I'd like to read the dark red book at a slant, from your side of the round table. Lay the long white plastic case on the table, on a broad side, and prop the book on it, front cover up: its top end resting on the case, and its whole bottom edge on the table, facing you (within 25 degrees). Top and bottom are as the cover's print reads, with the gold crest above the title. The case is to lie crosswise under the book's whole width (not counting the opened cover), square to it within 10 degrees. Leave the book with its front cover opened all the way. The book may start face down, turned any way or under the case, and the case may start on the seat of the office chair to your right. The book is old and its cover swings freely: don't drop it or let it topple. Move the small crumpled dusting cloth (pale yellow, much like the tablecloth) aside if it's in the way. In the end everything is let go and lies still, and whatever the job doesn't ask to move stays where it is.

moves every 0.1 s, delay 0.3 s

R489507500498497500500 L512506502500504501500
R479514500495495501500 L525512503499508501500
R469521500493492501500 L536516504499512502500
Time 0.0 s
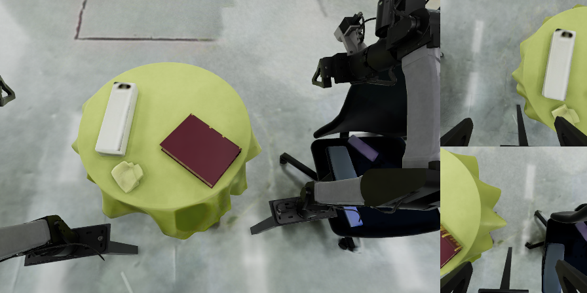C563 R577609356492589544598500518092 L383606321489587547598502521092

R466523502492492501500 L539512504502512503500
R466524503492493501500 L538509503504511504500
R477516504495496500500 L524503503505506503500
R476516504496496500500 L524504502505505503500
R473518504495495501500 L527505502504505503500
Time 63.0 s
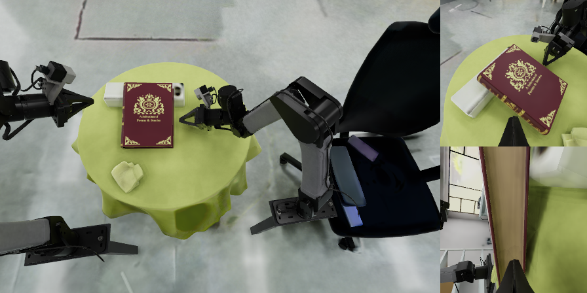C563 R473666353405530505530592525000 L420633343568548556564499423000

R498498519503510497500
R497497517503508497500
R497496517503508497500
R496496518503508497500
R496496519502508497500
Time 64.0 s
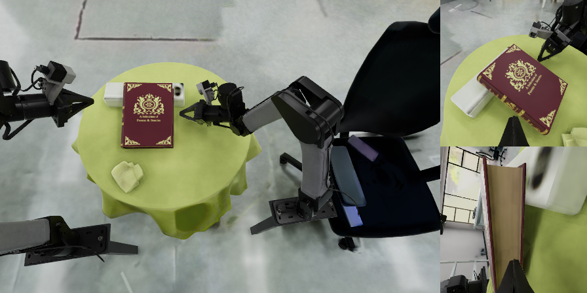C563 R473665360406531517535590527000 L420633343568548556564499423000

R498500507499503498500
R498500506500503498500
R498500504
hold
hold
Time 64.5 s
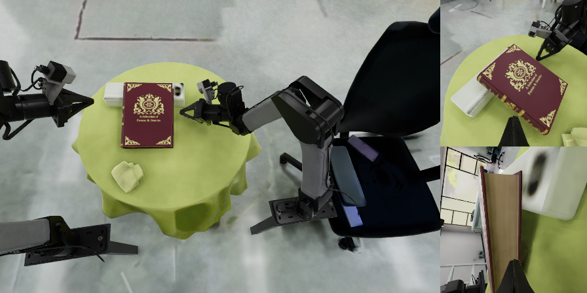C563 R473665361407532519537589526000 L420633343568548556564499423000

R499499498
R498499498
R498498498
R498499498
hold
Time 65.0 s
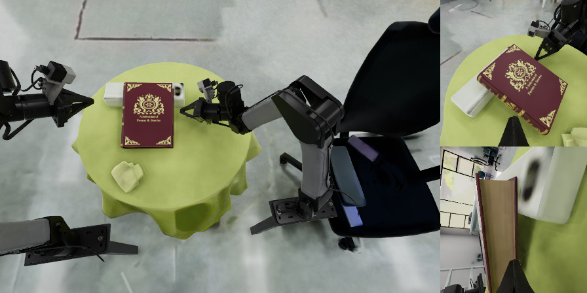C563 R473666363408534521539589525000 L420633343568548555564499423000

hold
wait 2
R491498499
R483498498
R476498497
R475504496
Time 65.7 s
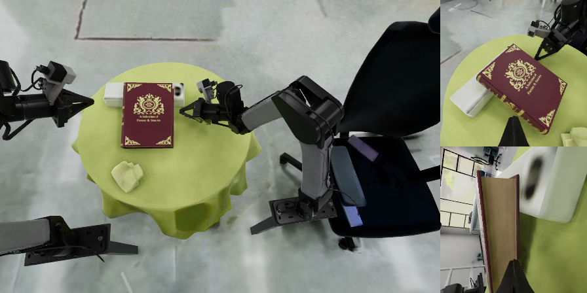C563 R473666362408534521539589525000 L420633343568549555564498423000

R486503496496501498500
R494498494495502497500
R493490490495501498500
R489481486495500498500
R480466483496499500500
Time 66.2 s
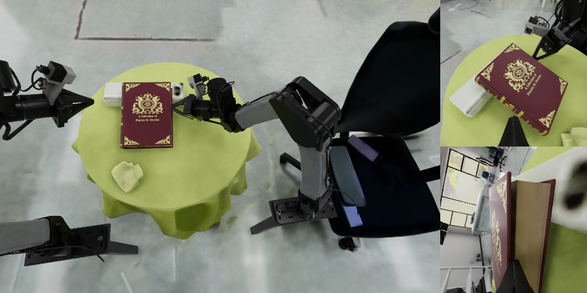C563 R465660362408531522537588530000 L420633343568549555564498423000

R475457483497500500500
R469453483497501500500
R466455483496502499500
R461464486495502497500
R458473488494503496500
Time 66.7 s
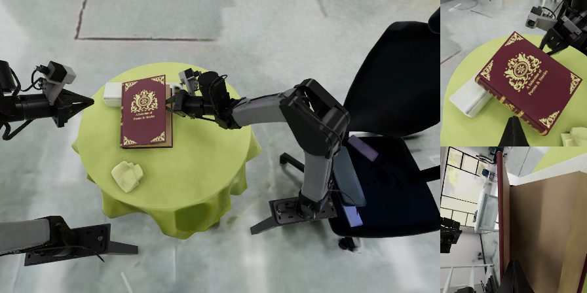C563 R458648356407531520536588530000 L420633343568549555564498423000

R459487492494504495500
R463506496493504494500
R468531501492504490500
R474547505491504488500
R478548506491504489500
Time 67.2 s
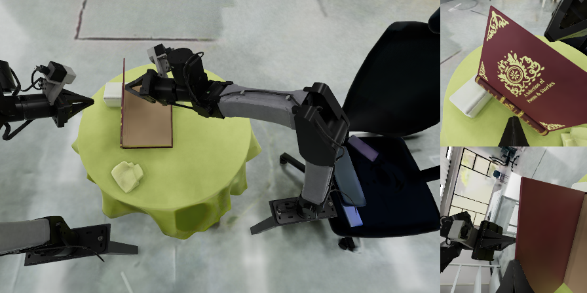C563 R440620349405523519529589534000 L420633343568549555564498423000

R481541505492503491500
R483535504494503493500
R485534504494502494500
R486535504495502494500
R486537505494502493500
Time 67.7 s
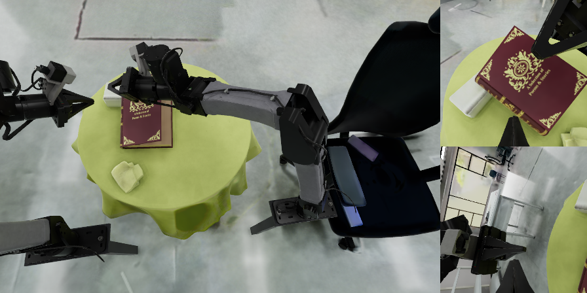C563 R430621348406528520533589531000 L420633343568549555564498423000

R486537504494502493500
R486537504495502494500
R489537503495502494500
R491538504495502494500
R494537505495502494500
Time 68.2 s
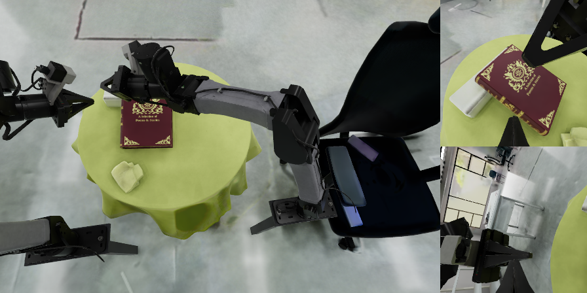C563 R426620348406528520533589531000 L420633343568549555564498423000

R494536505495502494500
R495535505495502494500
R495535505495502494500
R496533504495501495500
R498524502496501496500
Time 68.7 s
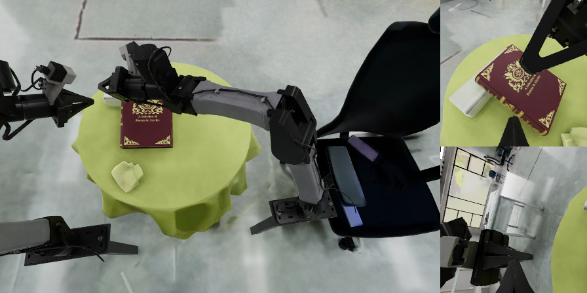C563 R425621348406529521534589531000 L420633343568549555564498423000

R499510501
hold
R500496500
R500496500
R500496500
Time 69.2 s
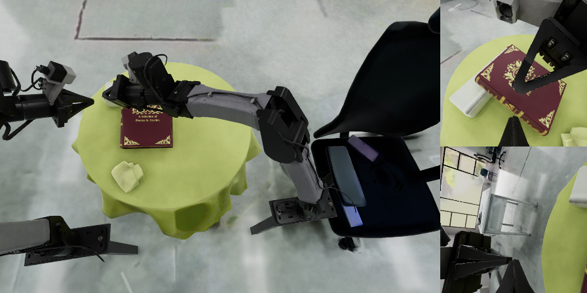C563 R424631348409535520539588526000 L420633343568549555564498423000

R500496500
R500496500
R500496500
R500496500
R500496500
R500496500
R500496500
R500496500
R500496500
R500497500
R500497500
R500497500
R500497500
R512501502
R523506504
R536511507
R543506509
R540494512503499504500
R539489510504497506500
R539490507505496506500
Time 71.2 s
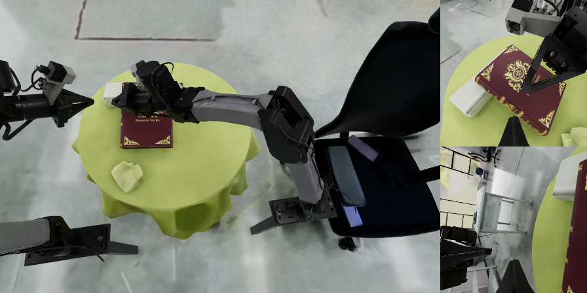C563 R430639348410539521543587523000 L420633343568549555564498423000

R537495503504495505500
R538499504503495504500
R539501504503495504500
R537501502503495504500
R537502503504495504500
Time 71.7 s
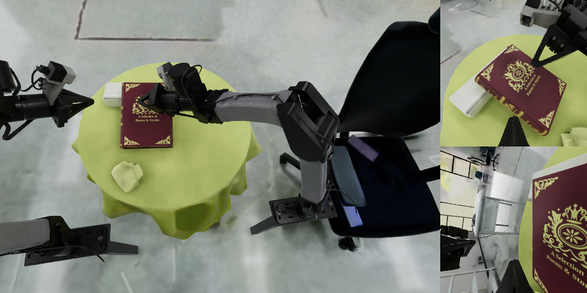C563 R446642353410538522543588522000 L420633343568549555564498423000

R537504504504495504500
R535504503504495504500
R535507503504496503500
R535509503504495504500
R527504500504495504500
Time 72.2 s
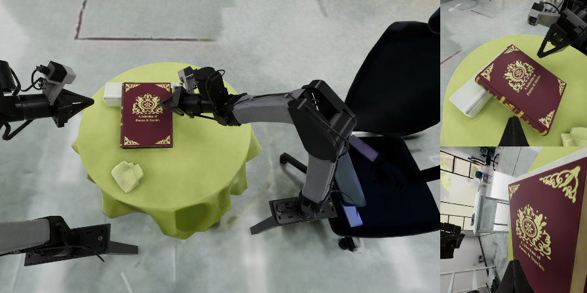C563 R461648356410538522542588522000 L420633343568549555564498423000

R522505501504495504500
R516506500504495503500
R511516501503495503500
R507527503502496501500
R503538504501496500500
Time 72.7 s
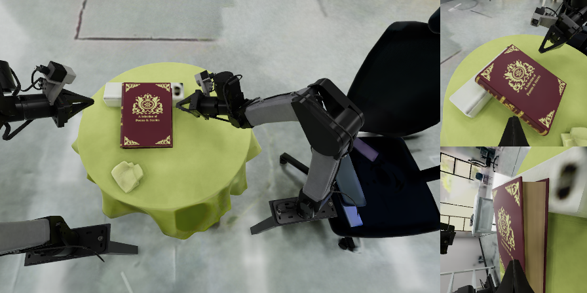C563 R472654360409536522541589522000 L420633343568549555564498423000

R502545502499496499500
R502536500499496499500
R498522500500497500500
R493511499501497501500
R489507498501497501500
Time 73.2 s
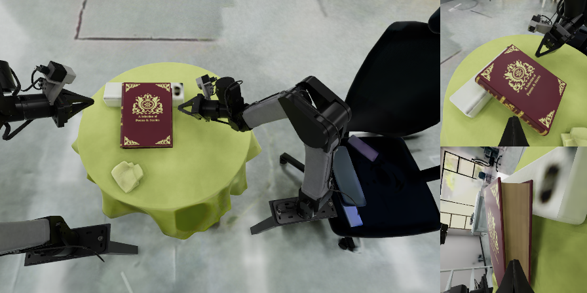C563 R472662362409534521539589524000 L420633343568549555564499423000

R488507499
R488508496
R492510496
R493511497
R493511498
